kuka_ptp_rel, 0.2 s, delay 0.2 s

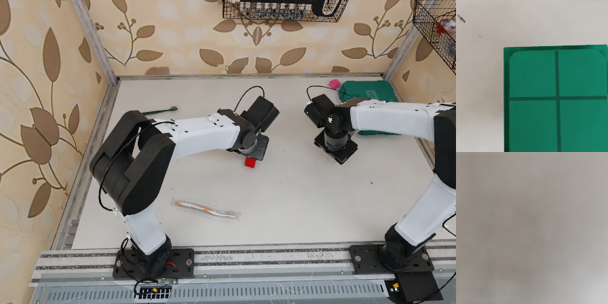R joints 27 99 62 -48 26 78, 311 -224 62, 27 -34 -90, -79 -62 0, 58. L joints -46 95 63 -30 -15 -21, 306 49 105, 50 -15 -85, -35 -94 -4, 61. Camera -175 122 748, 58 -1 -81, -2 -100 0

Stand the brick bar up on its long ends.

R: GRIP(58.9)
L: PTP_REL {A1 -1.71, A2 1.22, A3 -9.78, A4 18.64, A5 -3.91, A6 2.25}
L: GRIP(62.1)
